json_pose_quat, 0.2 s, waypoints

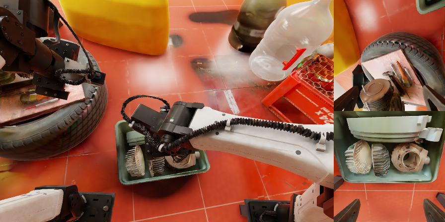R 174 50 282, 10 1 -99, 20 -98 1, 92. L 326 343 430, 44 12 -89, -89 14 -43, 93. Camera 33 80 797, 48 -4 -88, 4 -100 6
{"right": {"position": [0.174, 0.050, 0.282], "rotation": [0.002, -0.994, -0.098, -0.052], "gripper": 0.092}, "left": {"position": [0.326, 0.343, 0.430], "rotation": [0.210, -0.647, 0.725, -0.106], "gripper": 0.093}}

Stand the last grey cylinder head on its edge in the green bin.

{"done": true}
